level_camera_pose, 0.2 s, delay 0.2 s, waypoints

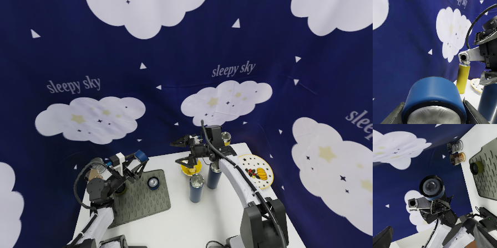R -47 570 382, -97 24 7, 21 94 -28, 91. L -205 594 369, 66 -14 74, 74 -7 -67, 65. Camera 865, 0 72 70, 100 0 0
R488643346403524507521594472091 L449649342566486574574493433065

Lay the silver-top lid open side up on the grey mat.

R478645346403523502522596481092 L449648342566486574574494433024
